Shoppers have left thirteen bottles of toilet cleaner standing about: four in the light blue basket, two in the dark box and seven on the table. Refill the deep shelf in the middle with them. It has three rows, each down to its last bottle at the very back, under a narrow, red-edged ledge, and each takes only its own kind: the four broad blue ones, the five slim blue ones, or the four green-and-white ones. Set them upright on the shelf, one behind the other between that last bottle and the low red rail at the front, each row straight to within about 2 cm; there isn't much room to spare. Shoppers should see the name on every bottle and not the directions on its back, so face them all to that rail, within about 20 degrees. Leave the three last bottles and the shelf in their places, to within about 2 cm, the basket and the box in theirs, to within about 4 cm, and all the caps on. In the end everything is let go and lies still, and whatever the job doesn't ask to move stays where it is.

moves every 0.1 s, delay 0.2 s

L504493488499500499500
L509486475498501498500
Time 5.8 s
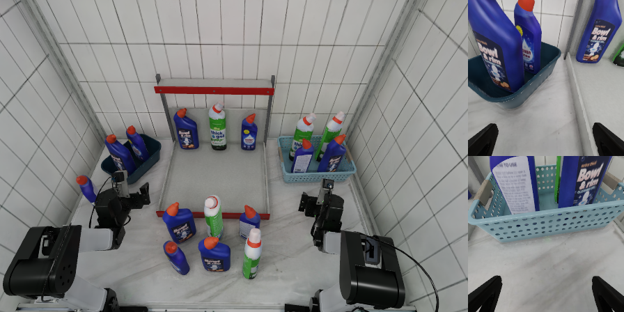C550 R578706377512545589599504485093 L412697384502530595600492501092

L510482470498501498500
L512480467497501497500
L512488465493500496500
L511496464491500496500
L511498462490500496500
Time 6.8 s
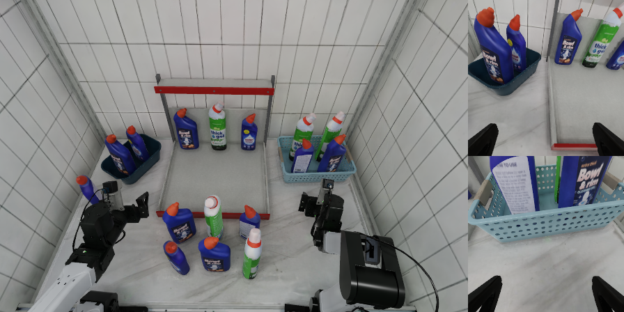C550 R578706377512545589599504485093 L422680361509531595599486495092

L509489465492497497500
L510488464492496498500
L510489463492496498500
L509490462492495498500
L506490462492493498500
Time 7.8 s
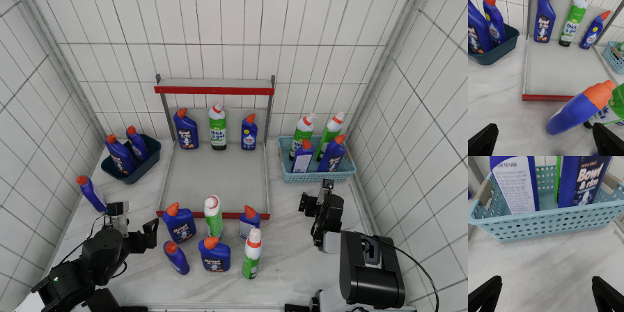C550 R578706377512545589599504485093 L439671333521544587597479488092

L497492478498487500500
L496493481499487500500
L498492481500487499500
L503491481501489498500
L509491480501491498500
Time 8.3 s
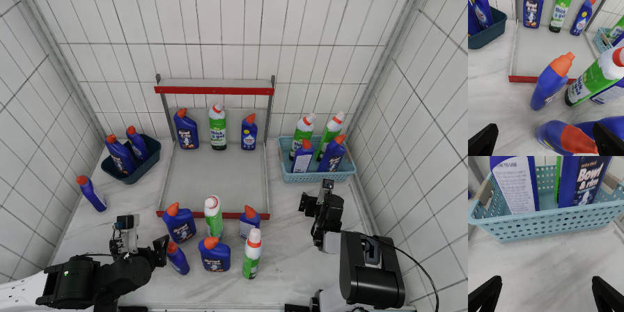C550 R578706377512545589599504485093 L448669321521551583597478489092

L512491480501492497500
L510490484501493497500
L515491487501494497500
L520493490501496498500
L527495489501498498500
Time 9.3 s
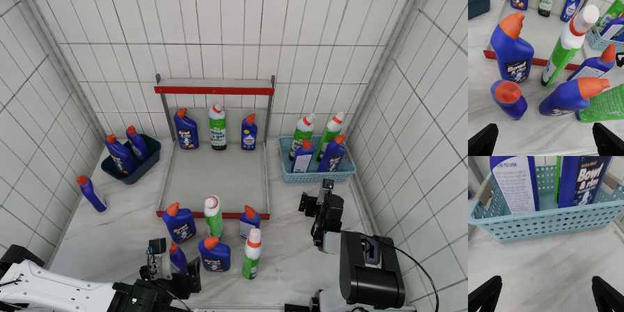C550 R578706377512545589599504485093 L471671307521556580596473494092

L512498503
L510498504501502502500
L510499504501502503500
L509499504501502503500
L508499504501502503500
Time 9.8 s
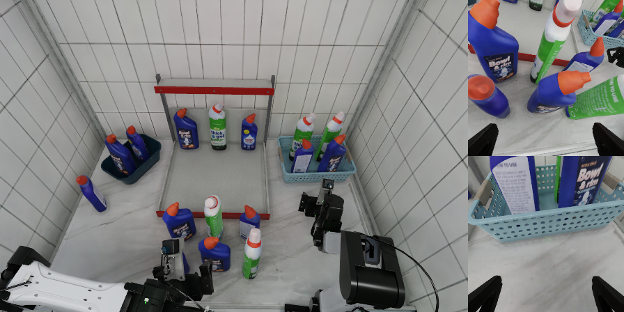C550 R578706377512545589599504485093 L478672306523557579596472492092

L508498504501502503500
L507498504501501503500
L506498504
L503497504
L500497503
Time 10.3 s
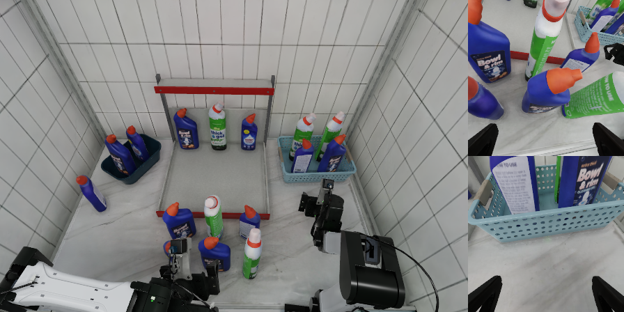C550 R578706377512545589599504485093 L481673307524557578596472491092

L499496503
L498496503
L498496503
L498496503
L497497503
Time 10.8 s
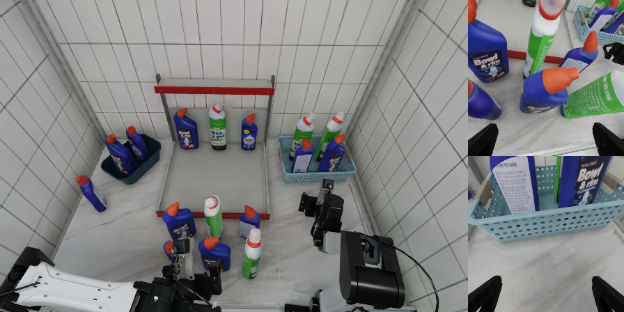C550 R578706377512545589599504485093 L482673307525557578595472490092

L496498503
L496499502
L497499502
hold
hold
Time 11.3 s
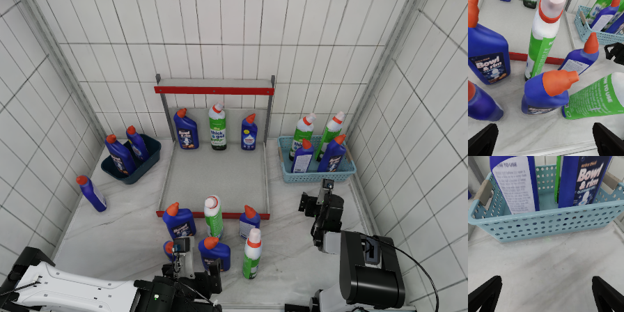C550 R578706377512545589599504485093 L482673307523557579596474490092

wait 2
L503507511
L506516521500501500500
L508522527
L511524524499503499500
L515518518499504496500
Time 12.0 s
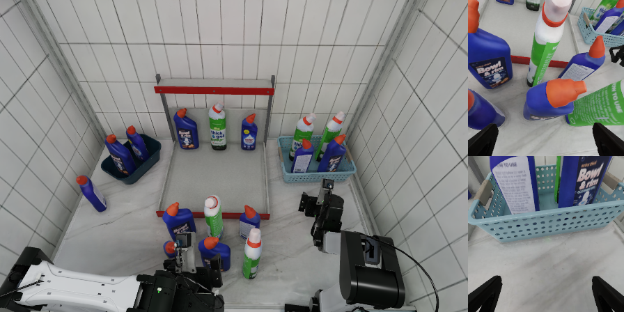C550 R578706377512545589599504485093 L481677314519557580597478493092

L516516515498505495500
L515514512498504495500
L514513510498504496500
L512509504498504496495
L509509500498504497495
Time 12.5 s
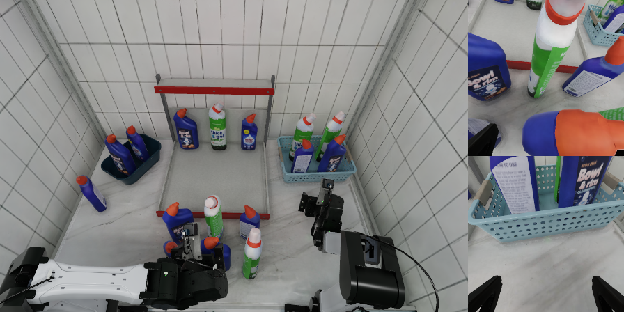C550 R578706377512545589599504485093 L483682322520556580597478492092

L507508498498503498500
L505508497498502498500
L504507498498502498500
L504507497498502498500
L503506498498501499495
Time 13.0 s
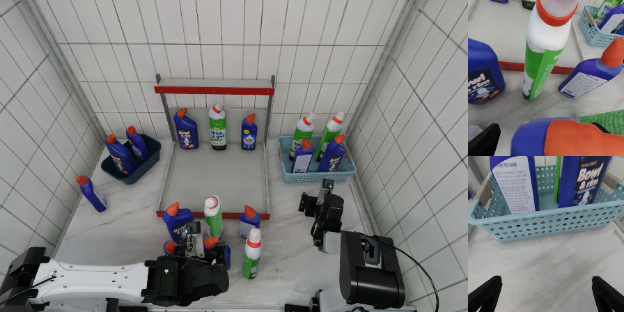C550 R578706377512545589599504485093 L485682323522556580597476490088

L502503498499501499495
L501502499
hold
hold
hold
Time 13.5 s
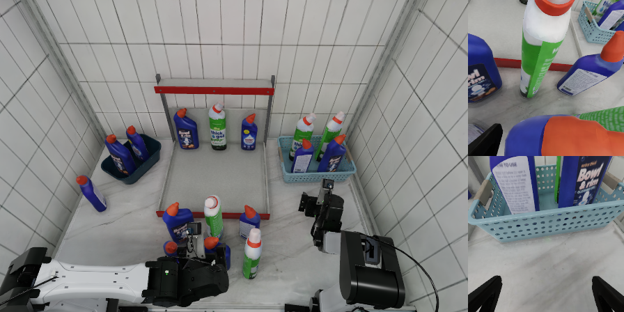C550 R578706377512545589599504485093 L486684322524557579596475489084

L500499500500500500495
L500499500500500500495
hold
hold
hold
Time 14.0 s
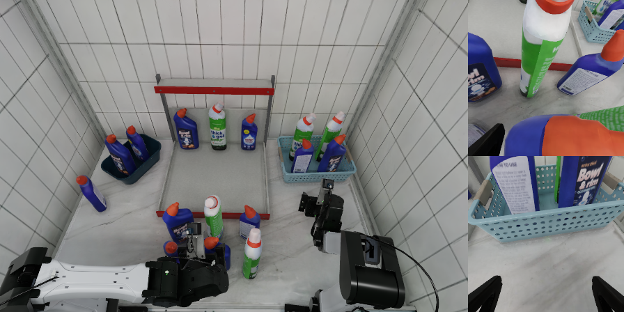C550 R578706377512545589599504485093 L486684322524557579596475489079

hold
L500499500500500500460
L500499500500500500460
L500499500500500500460
L500499500500500500460
L500499500500500500460
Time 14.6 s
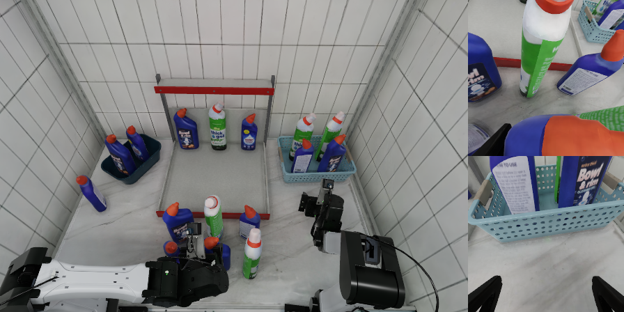C550 R578706377512545589599504485093 L486684322524557579596475489064

hold
L500488500
L500477500
L500463500
L501451502
L503454504504498495490
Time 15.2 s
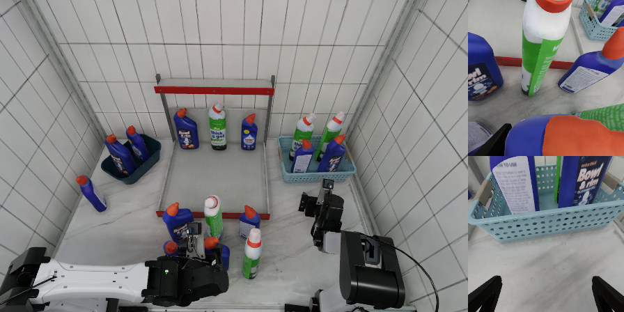C550 R578706377512545589599504485093 L485683321522561576597479488064

L505461506506497492490
L504471507506497492490
L503475507506497492490
L506474507506497491490
L507473507506497490490
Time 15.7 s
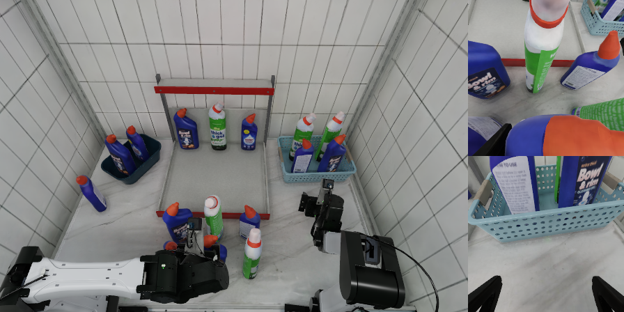C550 R578706377512545589599504485093 L484679320520564575598484487064

L507473507506497490490
L505477507506497491490
L502483506506497493490
L500489505504497495490
L500494503503498497490
